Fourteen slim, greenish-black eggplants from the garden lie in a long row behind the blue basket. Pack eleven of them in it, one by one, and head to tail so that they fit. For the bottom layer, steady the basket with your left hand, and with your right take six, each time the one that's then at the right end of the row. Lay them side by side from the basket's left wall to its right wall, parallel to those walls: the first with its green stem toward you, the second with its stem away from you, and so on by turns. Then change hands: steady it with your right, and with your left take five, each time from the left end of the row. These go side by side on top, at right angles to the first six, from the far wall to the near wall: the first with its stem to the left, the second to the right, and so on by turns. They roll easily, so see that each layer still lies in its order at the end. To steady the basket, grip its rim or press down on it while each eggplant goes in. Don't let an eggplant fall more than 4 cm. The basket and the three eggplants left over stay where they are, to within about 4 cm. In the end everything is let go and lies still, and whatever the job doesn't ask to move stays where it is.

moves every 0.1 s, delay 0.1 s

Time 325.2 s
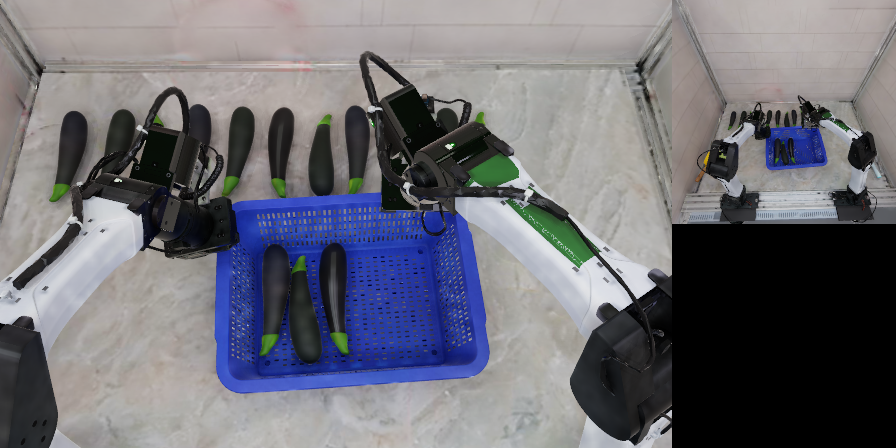C564 R533681357501591542400501501055 L462698339534591524407537494013

R551498550499489501500
R549510551499489501505
R548517550499489501500
R539528544500489502500
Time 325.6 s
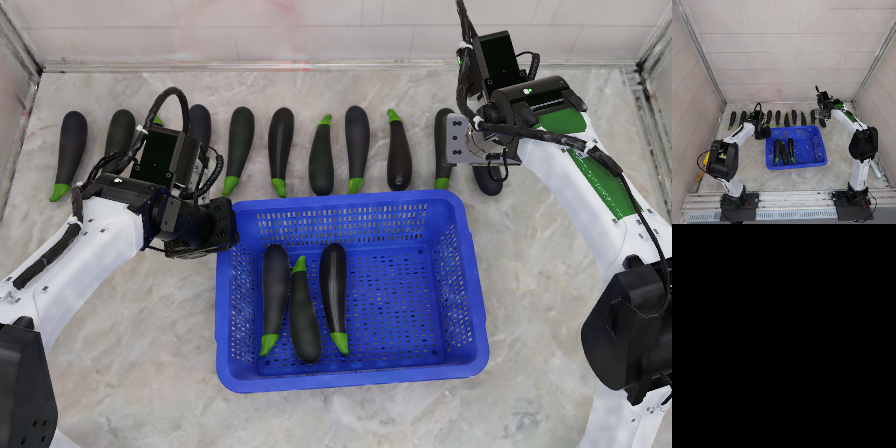C564 R555685373502592540400502500061 L462698339534591524407537494013

R531535541502490502500
R514533528503491503500
R500528520503491503500
R490514512504492503500
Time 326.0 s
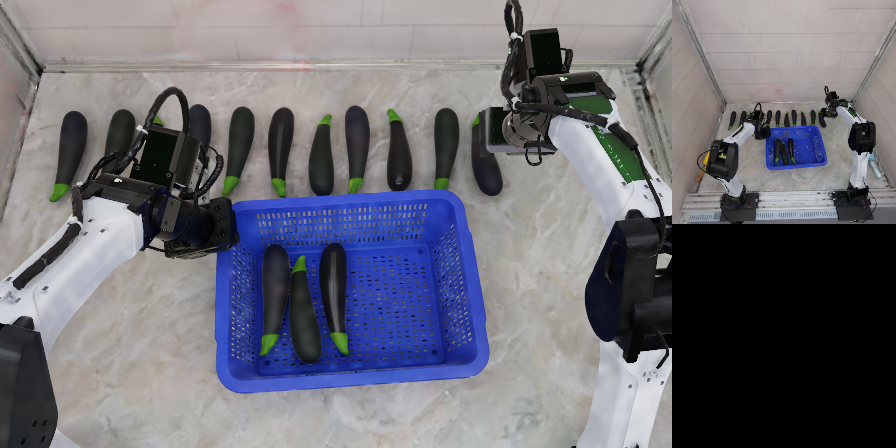C564 R567697382502592539400503498061 L462698339534591524407537494013

R489505508503493503500
R490500505502494503500
R491499504502495503500
R491499503501495503500
